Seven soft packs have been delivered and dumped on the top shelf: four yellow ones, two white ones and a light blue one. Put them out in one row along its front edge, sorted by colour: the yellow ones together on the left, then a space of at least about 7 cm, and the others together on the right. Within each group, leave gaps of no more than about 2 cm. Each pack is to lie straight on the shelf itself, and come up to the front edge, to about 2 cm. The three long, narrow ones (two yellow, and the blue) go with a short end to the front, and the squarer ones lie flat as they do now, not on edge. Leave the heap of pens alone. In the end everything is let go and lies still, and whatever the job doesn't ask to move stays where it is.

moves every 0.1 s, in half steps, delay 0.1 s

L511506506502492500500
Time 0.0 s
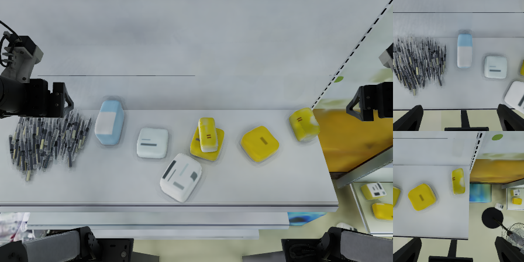C561 R596608323497590543600502502092 L421606324502590544600499498092

L524512515502484502500
L547524521500482502500
L558528525502482502500
L558532525500480500500
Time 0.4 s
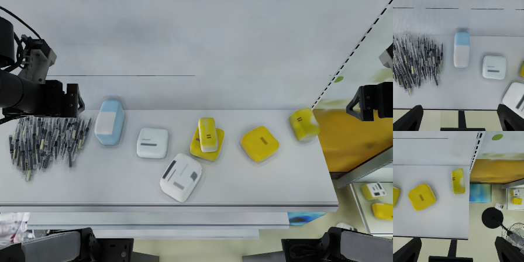C561 R596608323497590543600502502092 L429610326500591541600500500092

L561532523500480500500
L565530524502482500500
L571534523500484500500
L549526519500486498500
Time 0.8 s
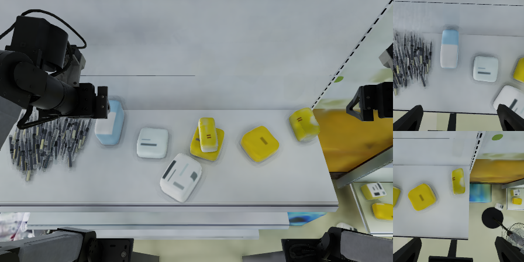C561 R596608323497590543600502502092 L441616328498592539600501503092

L549524519500486498500
L558524519502488498500
L574530520500492500500
L558526517500492500500
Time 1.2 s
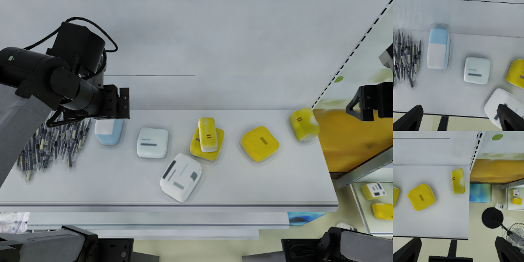C561 R596608323497590543600502502092 L449619330498592539600500505092

L554528518498490500500
L558526517500490500500
L574532516498492500500
L558522515500492498500
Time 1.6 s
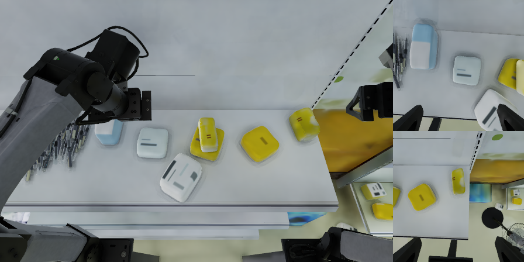C561 R596608323497590543600502502092 L462625331498594535600501505092

L558520517500490498500
L562516518500490498500
L578522517500494500500
L560514517
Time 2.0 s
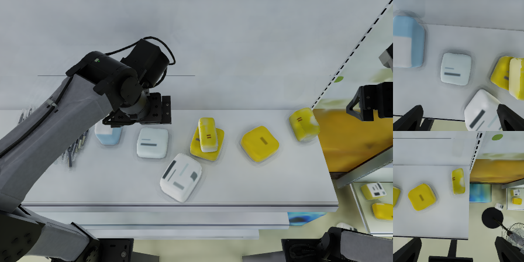C561 R596608323497590543600502502092 L472631332497595532600502506092

L558514515500494500500
L561514513498492500500
L577522512496494501500
L556520504496494501500
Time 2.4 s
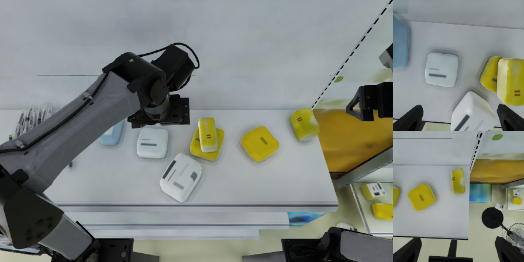C561 R596608323497590543600502502092 L483636333497595530600501506092

L552522504495494503500
L556518504496494501500
L572522507493496503500
L572530505493498503500
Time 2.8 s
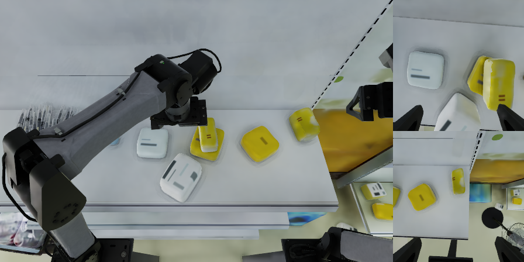C561 R596608323497590543600502502092 L493640335497596528600501506092

L558528503493496505500
L543522500493496505500
L537512499495496503500
L527510497495496503500
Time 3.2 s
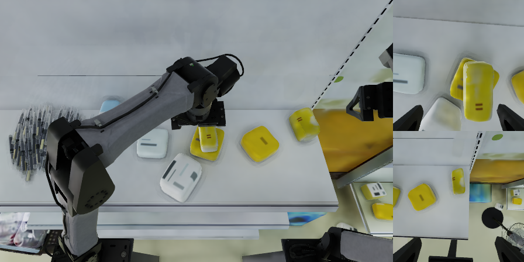C561 R596608323497590543600502502092 L502644337498596527600501506092

L516508493495498505500
L512510492493498505500
L509510494493498507500
L512510492495498505500
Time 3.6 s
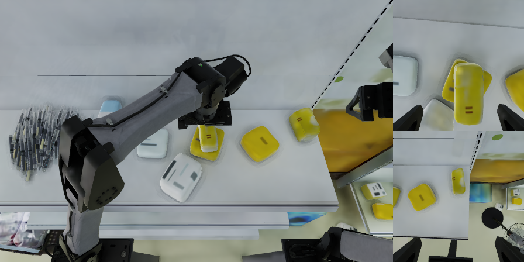C561 R596608323497590543600502502092 L506645338498596527600500507092

L514512492495500505500
L512510490493500505500
L515510495495500505500
L510510492495498505500
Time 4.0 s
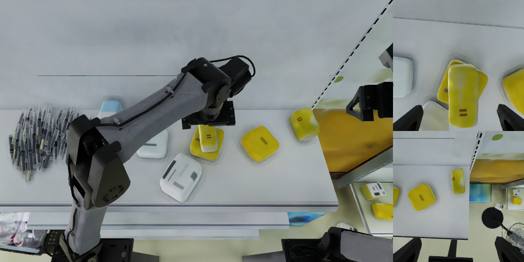C561 R596608323497590543600502502092 L509646339499596527600500507092

L502508488493498507500
L498506487493498507500
L496504489495498505500
L494506489495498505500
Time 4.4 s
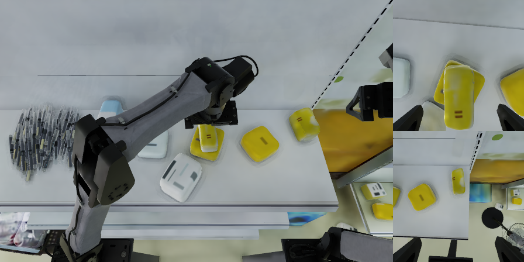C561 R596608323497590543600502502092 L510646339498596527600500507092

L494506489495500507500
L494506489495500505500
L498504491495500505500
L499502496
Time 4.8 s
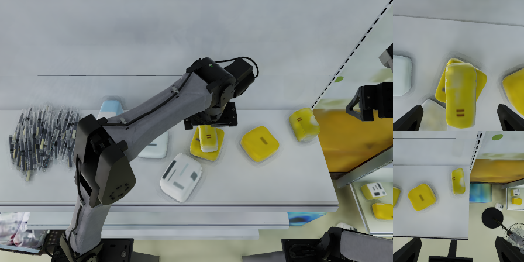C561 R596608323497590543600502502092 L509647338496597524600502507092

hold
hold
hold
hold
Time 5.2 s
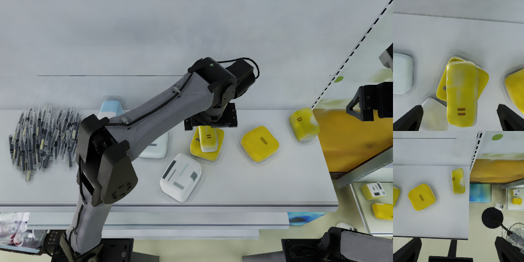C561 R596608323497590543600502502092 L509647337495597523600503507092

hold
L508512501503500494500
L514524503505500493500
L511548498505500495500
L507556497503500496500
L506542501505500495500
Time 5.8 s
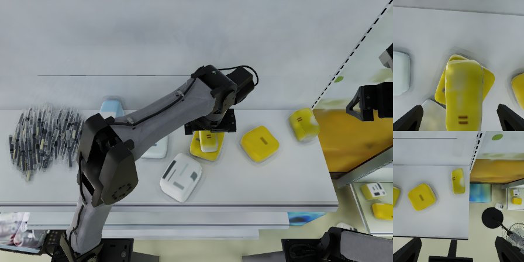C561 R596608323497590543600502502092 L508656335492598521600507507092

L507524507507500493500
L507508507508500491500
L507498507508500491500
L505492505507500493500
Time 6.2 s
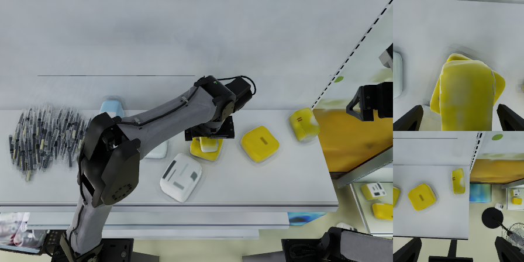C561 R596608323497590543600502502092 L508660335492598521600506507092

L505488505505500493500
L503488505505500493500
L502488502505500493500
L502486502505500495460
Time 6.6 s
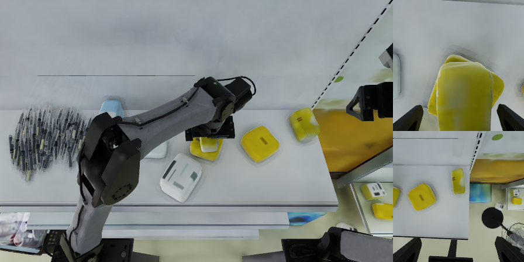C561 R596608323497590543600502502092 L509661336493597522600505507092

L502482502505500495460
L503478505505500495460
L502484502503500496460
L500492500502500498460
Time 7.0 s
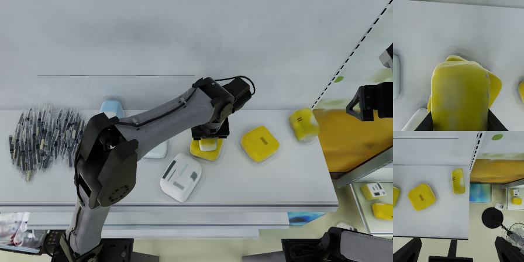C561 R596608323497590543600502502092 L509659336495597523600503507047

L500500500500500500460
L498502500500500500460
L486470497498500502490
L474436495497502504490
L454412487498504502490
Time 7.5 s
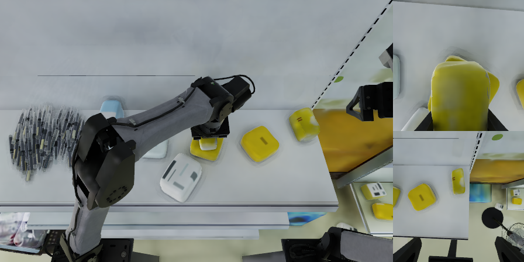C561 R596608323497590543600502502092 L509658336495597524600503507047

L433398479498508502490
L409416475498508500490
L398446471498510502490
L412482471495510505490
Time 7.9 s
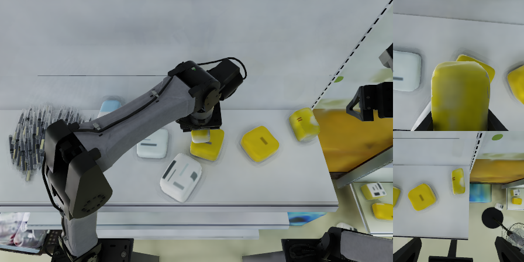C561 R596608323497590543600502502092 L498641333499596528600499507047

L424500474493512505490
L428506472493512503490
L420506471493512503490
L442498483498510500490
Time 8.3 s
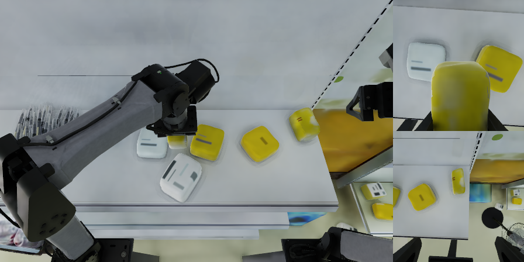C561 R596608323497590543600502502092 L484641327496597524600502505047

L448496486500512498490
L442502481498512500490
L427508474496512501490
L444504484498510500490
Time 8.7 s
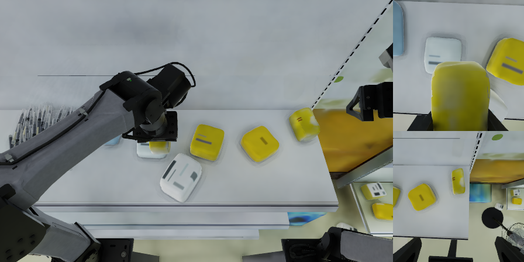C561 R596608323497590543600502502092 L475640324497597525600502503047

L444504484498512500490
L440510483498514500490
L427514476498514500490
L448510484498512500490
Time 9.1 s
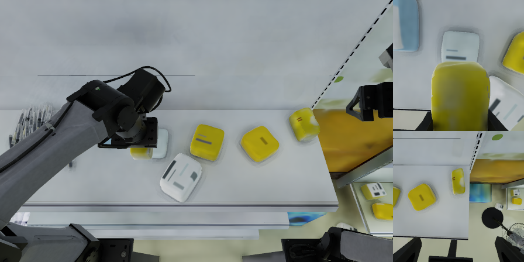C561 R596608323497590543600502502092 L461641319497597525600503502047

L452514487500514500490
L447522488500516500490
L428532481498516500490
L453520489500514498490
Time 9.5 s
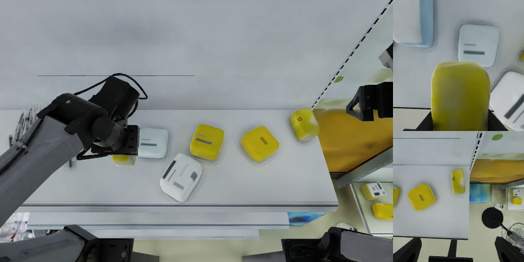C561 R596608323497590543600502502092 L450643315496597525600504501047

L461522493502516498490
L458534494502518498490
L439546489502516498490
L458532494502514498490
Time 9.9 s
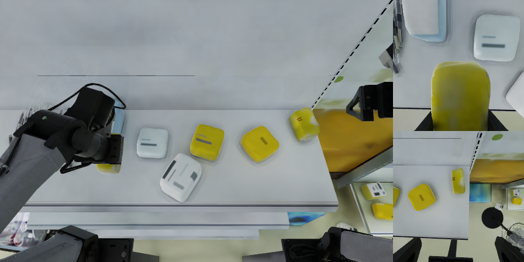C561 R596608323497590543600502502092 L440648311496597526600504499047

L464530499504516499490
L463536501504518499490
L446552494504514499490
L460540497504514499490
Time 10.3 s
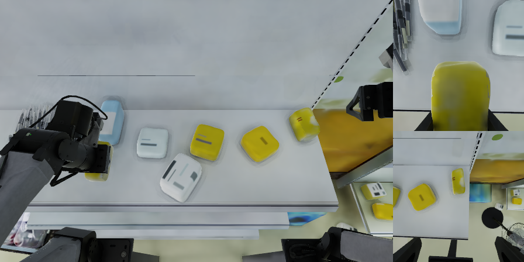C561 R596608323497590543600502501092 L431654308496596526600505498047

L466540498502514498490
L469538500502510498490
L464544495500506498490
L472538495500506498490
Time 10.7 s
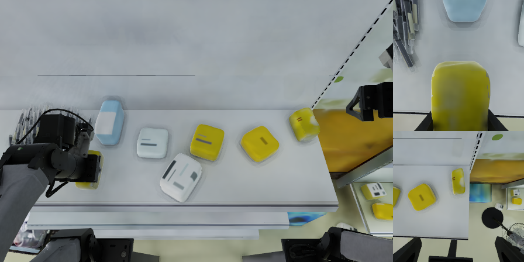C561 R596608323497590543600502501092 L424661305495597525600506499047

L482530501501508496490
L489526504501506496490
L491524504501506496490
L495524503499506496490
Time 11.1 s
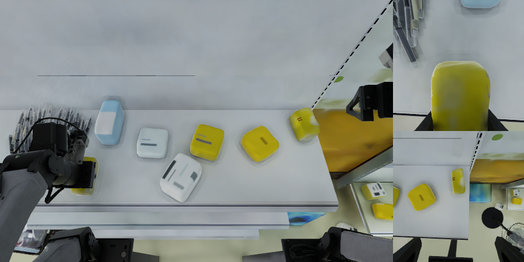C561 R596608323497590543600502501092 L421665303494597524600506500047

L496524501499504496490
L499518504499504496490
L502520502497504495490
L502520502497504495490
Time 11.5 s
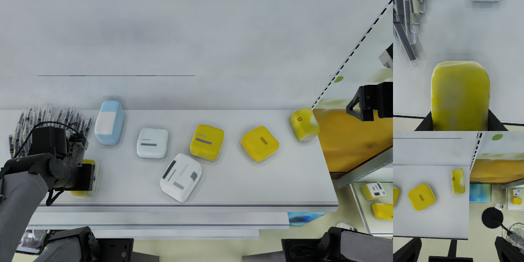C561 R596608323498590543600502501092 L420667303494597524600506501047

L500526500497504495490
L500524500495504495490
L502518502497506495490
L503510507497506495490
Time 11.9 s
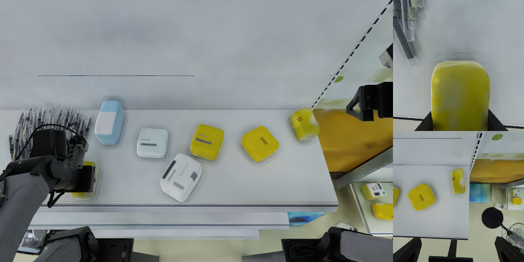C561 R596608323498590543600502501092 L419669302493597523600506501047

L505510505499506496490
L506510503497504493490
L506510503497504493490
L504508503497504495490
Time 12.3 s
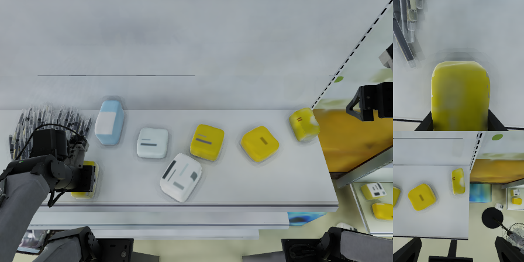C561 R596608323498590543600502501092 L419670302495597523600506500047

L504504503
L504500503
hold
hold
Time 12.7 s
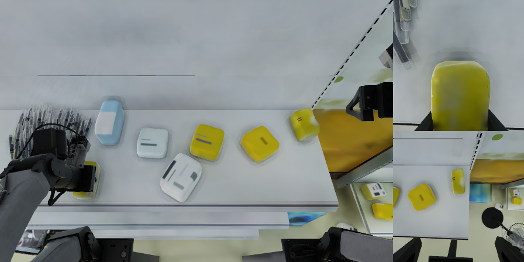C561 R596608323498590543600502501092 L420671303496597523600504499047

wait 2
L500506500
L500514500
L500520498
L501524494
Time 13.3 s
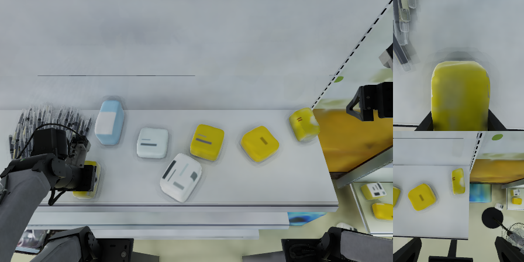C561 R596608323498590543600502501092 L420671303496597523600504499047

L501516496
L500508498
L500504500
L500504498
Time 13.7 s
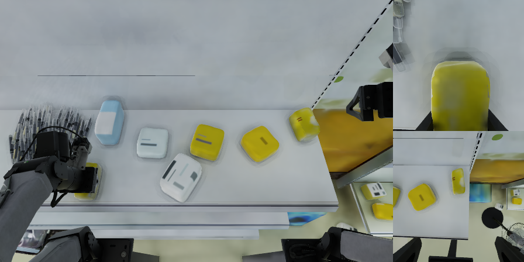C561 R596608323498590543600502501092 L420673303496597523600504499047

L501504496500498500531
L501504496500498500531
L501504496500498500527
hold
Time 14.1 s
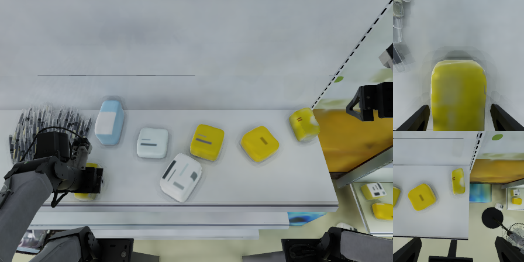C561 R596608323498590543600502501092 L420674302496597523600504499077

hold
hold
hold
R489508492496512499500 L502478490496500499500
R478514486492522499500 L504460480492500497500
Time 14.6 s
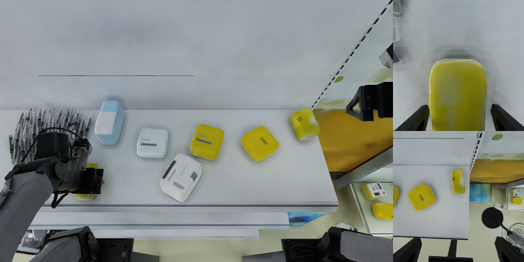C561 R596608323497590543600502501092 L420674302496597523600504499077

R455530481486528497500 L503434484493502495500
R441540477480532496500 L503412496495504493500
R447536476482534497500 L502416500497506493500
R447532476484534497500 L494422509501508494506
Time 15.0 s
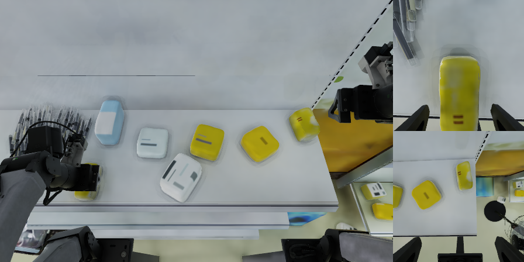C561 R584613322501593537600502494092 L419663304497597524600503499077

R446536474482532497500 L487426514505510493506
R436540472480528496500 L481422527511510494500
R462536477482524497500 L488442522509512496500
R462534477485524495500 L485446526509510496507
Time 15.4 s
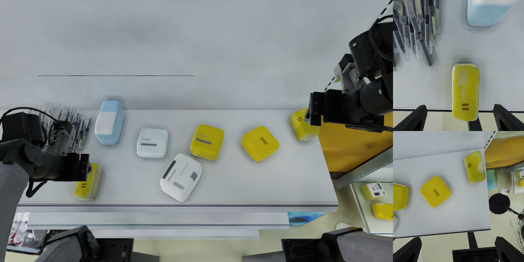C561 R573617320503595531599502486092 L416653308499595531600502499082

R455532477485524495500 L478444529509508496507
R434534473482520497500 L466428539515504497500
R455530477485518495500 L475440534513506498500
R457526478484520497500 L480444529511506498500
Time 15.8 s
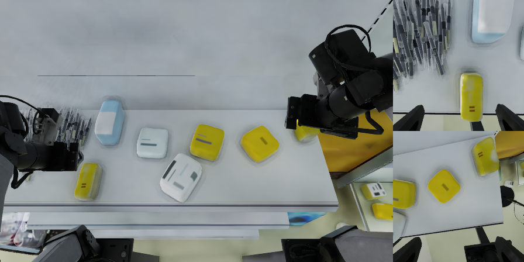C561 R562621319503597526598502481092 L411644313499593538600501500089

R453524477486518497500 L481448527509506496500
R436528472482516499500 L472440531513504496500
R447522476484514499500 L476446528511504498500
R447520478486516501500 L484456521508506499500
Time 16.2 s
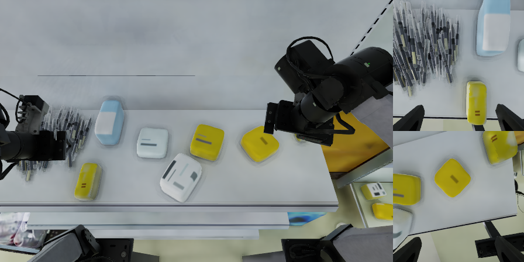C561 R552626316504598519597501476092 L406637317498590543600501501089

R439518477485518503500 L489464516506506499500
R424522472483516503500 L487466516506504499500
R440518475483514503500 L490470512504504499500
R442520473483516503500 L496478509
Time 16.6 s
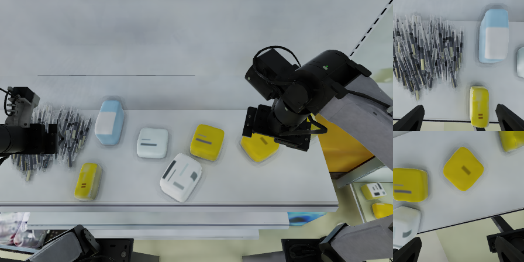C561 R541630314503599514596501471092 L404633319498589547600502501089

R440520473483518503500 L501486506
R424524470481516503500 L501488504
R444520473484512501500 L501488504
R444522473482514501500 L501488504
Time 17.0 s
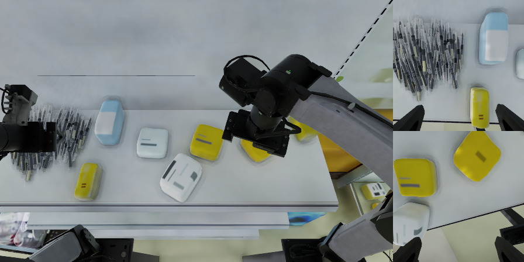C561 R532633313502600509594501467092 L404633320498588547600501501089

R440520473481516503500 L499490504
R424524470481516503500 L500496500
R419532463477516502500
R419534463477518502500
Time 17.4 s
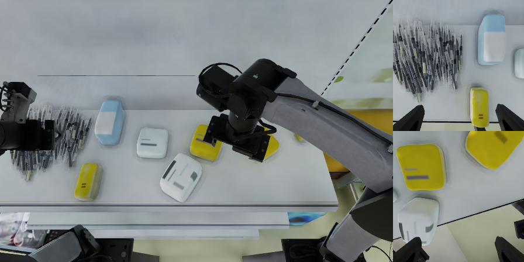C561 R521637311501600503592500462092 L404631320500588547600501499089

R421530465477518502500
R421530467477518502500
R419530467479516502500
R429530466480514500500
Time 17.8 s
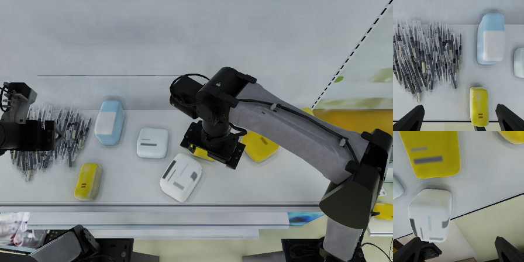C561 R508643308498600495590500456092 L404632320500589546600501499089

R437528468482512499500
R448524472482512499500
R458520474484510499500
R468516474484508497500
